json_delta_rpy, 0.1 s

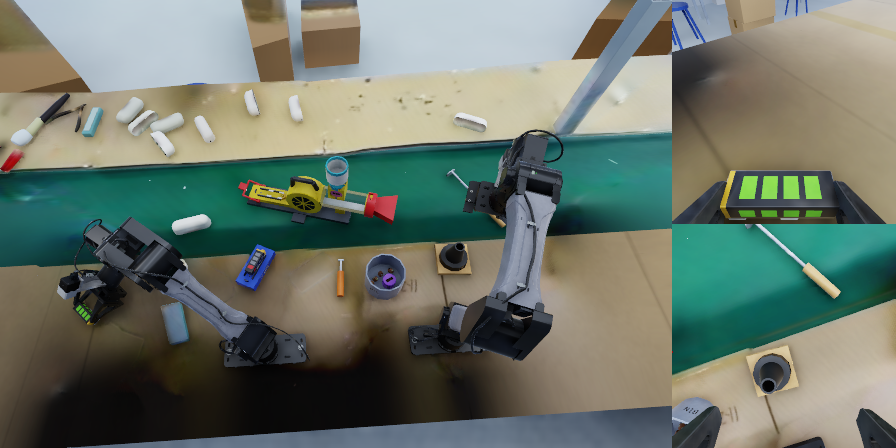R 235 -319 233, 34 -13 -93, -34 -94 0, 91. L 127 691 27, -69 62 -36, 67 74 1, 68. Camera -193 49 982, 48 -1 -88, -6 -100 -2

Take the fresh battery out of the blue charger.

{"right": {"grip": 1.00}, "left": {"grip": 0.96}}
